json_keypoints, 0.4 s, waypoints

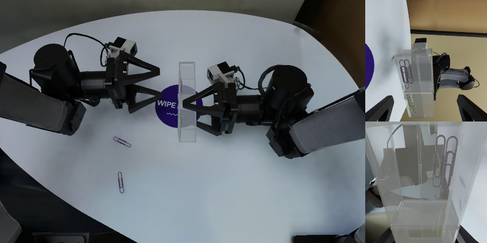R 271 -2 121, 0 100 -4, -10 -4 -99, 59. L 328 70 131, 4 -100 -2, 5 -2 100, 87. Camera 60 13 599, 37 0 -93, 0 -100 0
{"right": {"points": [271.2, -121.8, 126.3, 275.1, -0.2, 160.3, 266.9, -3.6, 82.0]}, "left": {"points": [323.6, 189.8, 134.1, 330.4, 68.7, 184.7, 325.4, 71.0, 77.9]}}

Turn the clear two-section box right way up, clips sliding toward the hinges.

{"right": {"points": [278.4, -119.8, 135.3, 279.1, 0.4, 172.2, 277.8, 0.1, 97.3]}, "left": {"points": [321.9, 187.8, 136.2, 323.5, 67.3, 187.9, 321.7, 68.4, 82.0]}}
